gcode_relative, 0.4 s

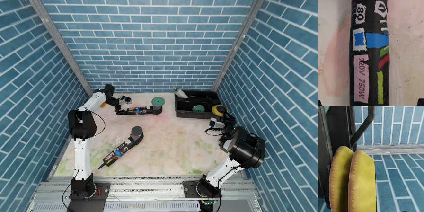R 404 -511 155, 100 -5 2, -2 1 100, 49. L 514 177 88, 16 -62 -76, -99 -8 -15, 92. Camera -55 -56 798, 64 -2 -77, -1 -100 1

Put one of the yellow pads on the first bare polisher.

T1 G91 G1 X0.0 Y0.0 Z0.5 A0.2 B0.1 C-0.2 S49.8
T2 G91 G1 X0.0 Y0.0 Z0.0 A0.0 B0.0 C0.0 S92.8
